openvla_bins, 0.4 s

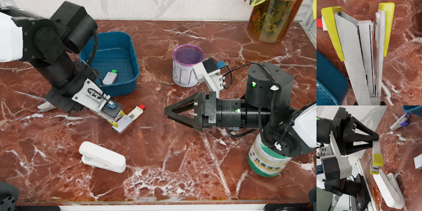R 29 15 552, -98 -1 21, 20 24 95, 38. L -160 -4 607, 13 42 90, -52 80 -30, 17. Camera 571, 2 -65 -76

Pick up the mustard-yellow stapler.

128 128 128 128 128 128 102 140 124 119 141 128 119 41
